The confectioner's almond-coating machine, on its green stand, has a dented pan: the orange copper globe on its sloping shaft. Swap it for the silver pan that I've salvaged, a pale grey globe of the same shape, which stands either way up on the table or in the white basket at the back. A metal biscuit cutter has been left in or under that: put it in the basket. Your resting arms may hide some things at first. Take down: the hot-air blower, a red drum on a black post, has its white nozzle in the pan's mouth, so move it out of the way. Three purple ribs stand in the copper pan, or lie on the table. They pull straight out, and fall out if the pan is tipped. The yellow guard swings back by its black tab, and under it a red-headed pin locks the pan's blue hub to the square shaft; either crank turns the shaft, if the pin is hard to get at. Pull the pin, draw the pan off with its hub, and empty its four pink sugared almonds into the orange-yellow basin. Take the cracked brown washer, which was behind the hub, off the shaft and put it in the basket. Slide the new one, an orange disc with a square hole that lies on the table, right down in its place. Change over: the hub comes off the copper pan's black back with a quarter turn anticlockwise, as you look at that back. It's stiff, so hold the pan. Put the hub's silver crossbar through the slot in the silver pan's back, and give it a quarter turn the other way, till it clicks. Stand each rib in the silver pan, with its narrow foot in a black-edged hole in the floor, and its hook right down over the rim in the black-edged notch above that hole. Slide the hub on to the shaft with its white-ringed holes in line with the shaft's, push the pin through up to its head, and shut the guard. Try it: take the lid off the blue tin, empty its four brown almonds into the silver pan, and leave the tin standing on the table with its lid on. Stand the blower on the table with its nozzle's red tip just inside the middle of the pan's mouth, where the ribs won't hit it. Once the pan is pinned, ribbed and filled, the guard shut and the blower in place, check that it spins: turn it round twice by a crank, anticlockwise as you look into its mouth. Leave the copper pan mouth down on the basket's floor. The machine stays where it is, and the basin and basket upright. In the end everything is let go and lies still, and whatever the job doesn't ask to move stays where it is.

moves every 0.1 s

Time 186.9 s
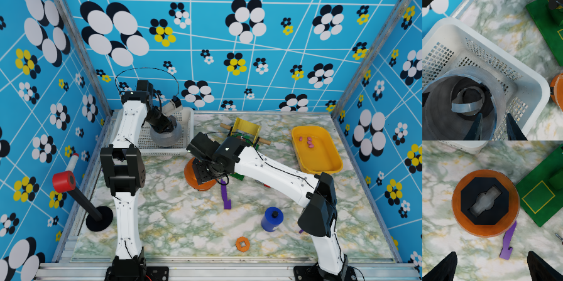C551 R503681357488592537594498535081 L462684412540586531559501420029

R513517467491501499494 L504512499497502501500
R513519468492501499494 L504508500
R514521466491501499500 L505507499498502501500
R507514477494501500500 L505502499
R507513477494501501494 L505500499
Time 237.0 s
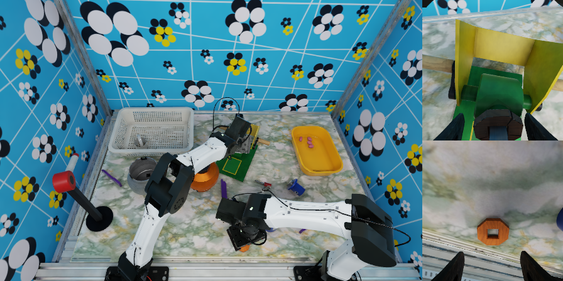C551 R531708308500600499593500537065 L534695403529572563595487471071

L505498496499500499500
L501499500
L501499500500500499460
L502499500500500499460
L503499498500500499460
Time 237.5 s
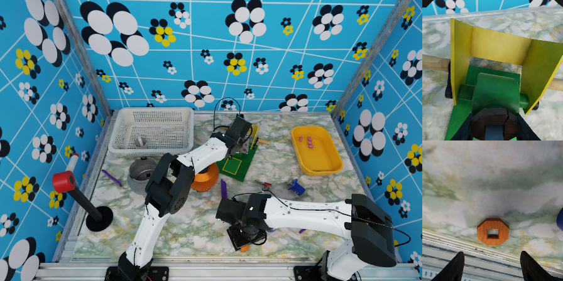C551 R531708308500600499593500537065 L535695403530572563595487471048

L502499499500500499460
L502499499500500499460
L502499499500500499460
L498491487499500500490
L494483475498500500490
L489472471
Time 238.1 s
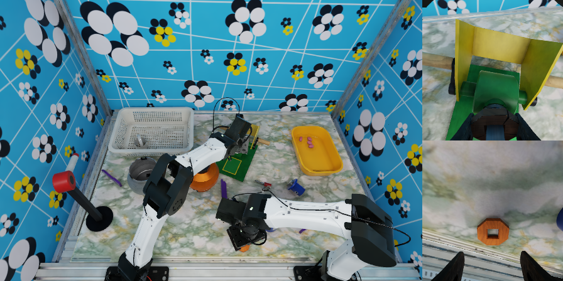C551 R531708308500600499593500537065 L534692401530572563595486471048

L486466471499500500490
L491477480
L495487489
L498495495
L499502495
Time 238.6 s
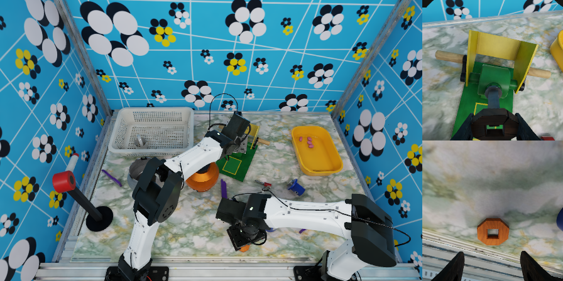C551 R531708308500600499593500537065 L531684396530571563595486470048

L499503495
L499503495
L499503495
L499503495
L500502496
L501499497
L501498498
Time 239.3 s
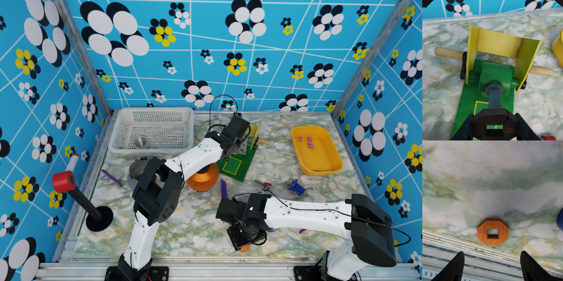C551 R531708308500600499593500537065 L531685395530572563595486471048

L500498498
L500498498
L500498498
L500498498
L500498498
L500498498
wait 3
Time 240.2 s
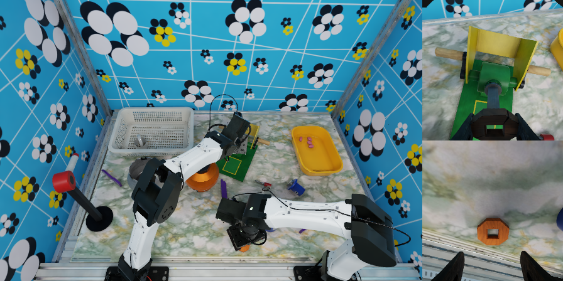C551 R531708308500600499593500537065 L531684394530572563595486471048

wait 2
L488495494499500501490
L475490487498499502490
L475489487
L470488499498498501490
L464494512498497501490
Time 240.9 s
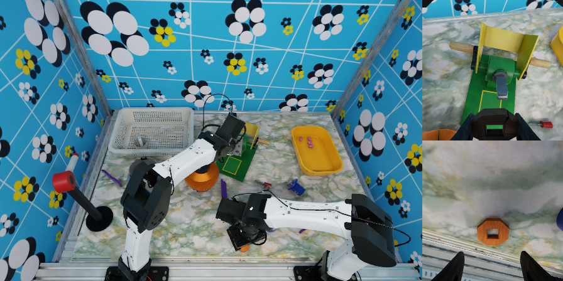C551 R531708308500600499593500537065 L524679391528573562595487473047

L455504517496497503490
L465507512495499503490
L469506512496500503490
L471503514497501502490
L467501519497501501490
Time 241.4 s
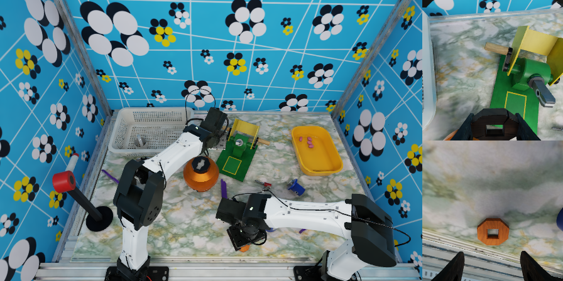C551 R531708308500600499593500537065 L508681397521577561597490479047

L472500518
L471500519498500501490
L473502520499501501490
L469504523498500501490
L474507520
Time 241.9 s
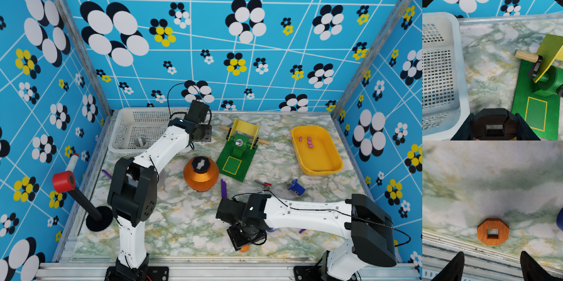C551 R531708308500600499593500537065 L494680403517578561598491484047

L472511521497500501490
L472517521496501502490
L467521524495501502490
L472520521495501502490
L472519521495501502490
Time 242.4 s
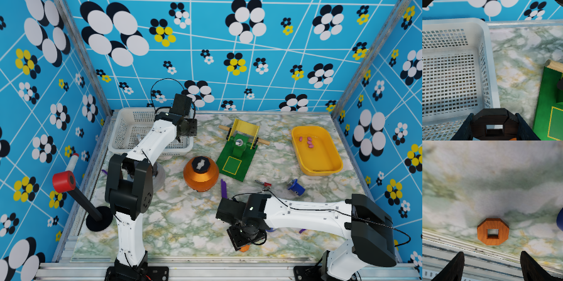C551 R531708308500600499593500537065 L481682410512579560599493489047

L472518521496501502490
L468519523496501501490
L471520519496500501490
L470521520496500501490
L470521520496501501490
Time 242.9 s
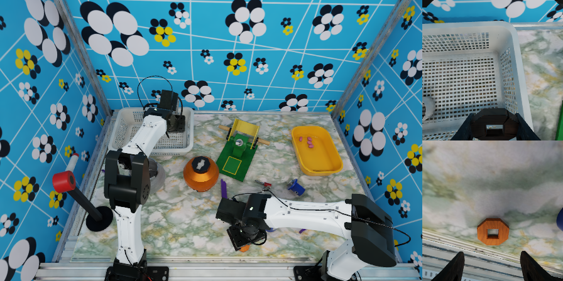C551 R531708308500600499593500537065 L468684416508580559600496493047

L467521524496501501490
L471520520496501501490
L470522519496500501490
L469523518496501500490
L465524521496500500490
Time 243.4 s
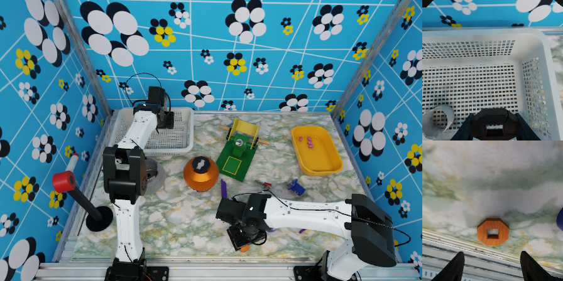C551 R531708308500600499593500537065 L454687424504581558600498497047

L470523518496500500490
L469525517496500500490
L470527517496501500490
L465528520496501500490
L469527516496501500490
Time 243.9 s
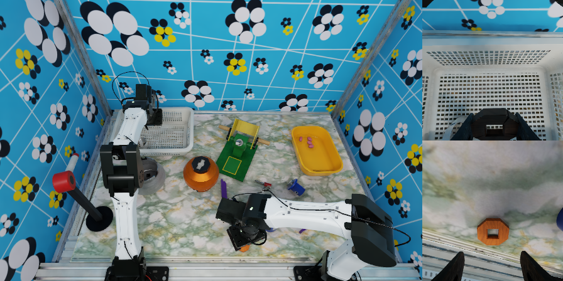C551 R531708308500600499593500537065 L441690430500582557600500501047

L469531514496500500490
L470535514496501500490
L468538518497501500490
L475535514497501499490
L479540511496501499490
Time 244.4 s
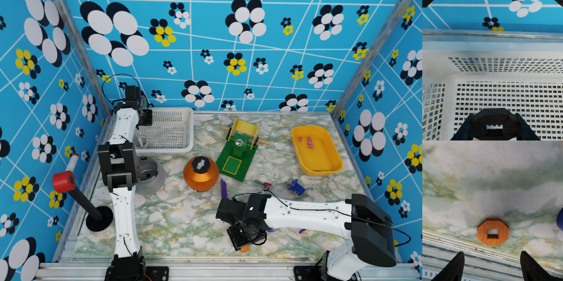C551 R531708308500600499593500537065 L428698435496583556600502504047

L484542511496502499490
L492545509495502498490
L495550502491502497490
L497546499491502497490
L497538499493502497490
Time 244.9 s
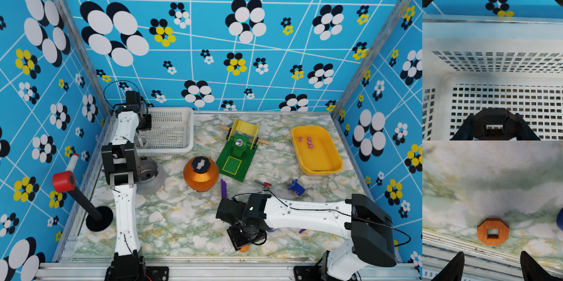C551 R531708308500600499593500537065 L426709437496586551600502504047

L498529499495502497490
L498522500496502498490
L497519501497502498514
L497520500497502498512
L497522499497502498511
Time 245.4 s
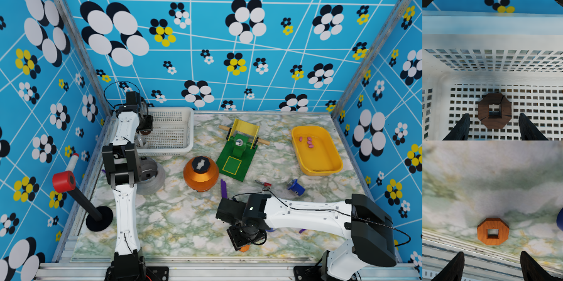C551 R531708308500600499593500537065 L426709437496586550600502504058

L497523499496502497500
L498523499496502497500
L498522499497501497500
L498513493496501497500
L499504488495501497500
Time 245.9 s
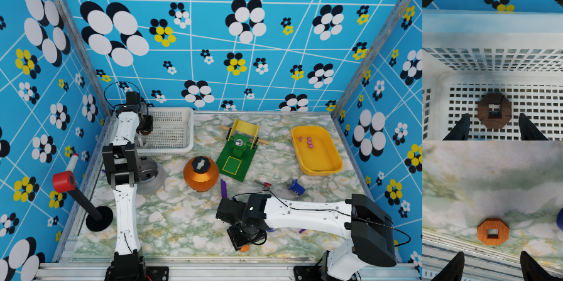C551 R531708308500600499593500537065 L426710437496587550600502504058

L499487487497501498500
L498469488500501498500
L497467492
L497474497502501498500
L497489498
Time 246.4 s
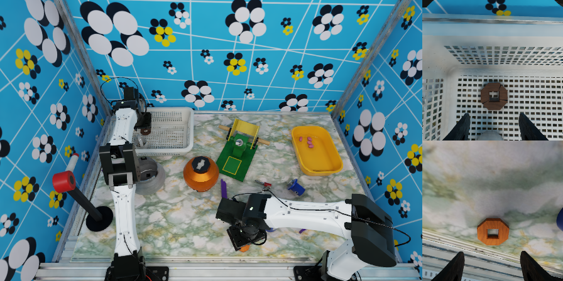C551 R531708308500600499593500537065 L427702434496587549600502504058

L497501498
L496506499
L495507500
L495506502
L496506502
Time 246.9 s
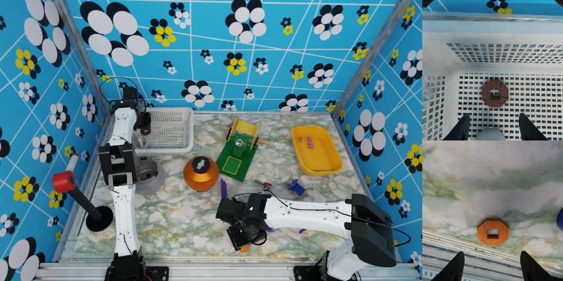C551 R531708308500600499593500537065 L426702433496588548600502504058

L497506502
L498506502
L498506502
L498506502
L498506502
L498506502
L498506502
L497506502
L498506502
L498506502
L498505502
L497506502
L498506502
L498506502
L498506502
L498506502
L498506502
L498505502
L498506502
L497505502
L498506502
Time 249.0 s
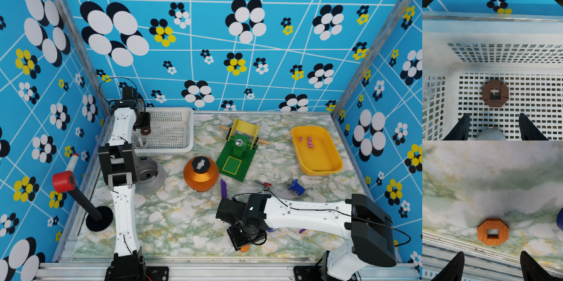C551 R531708308500600499593500537065 L426702433497588548600501504058

L498505502
L498506502
L510501496500504499500
L523497490500508499500
L540485476499511498506
L553466470502513498506
L562453466506514498509
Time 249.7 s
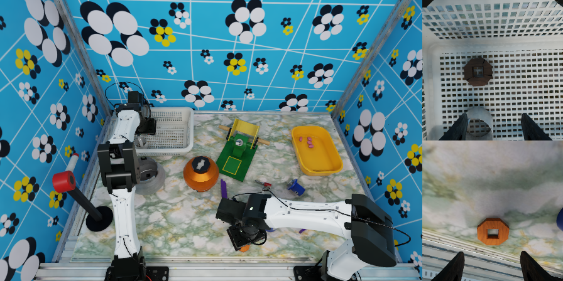C551 R531708308500600499593500537065 L436701422501591542600500496065

L563451464507513498506
L560460460507512497509
L556470458505511497506
L554477455504511497509
L554478455504510497506
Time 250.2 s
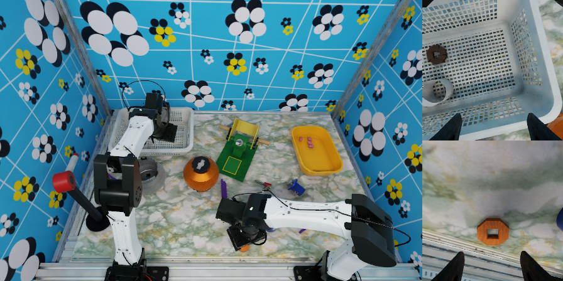C551 R531708308500600499593500537065 L460686403510588546598500479079

L554477454505510497508
L554477453505509497506
L553481451506509497500
L552486449506509498500
L550497448505508499500
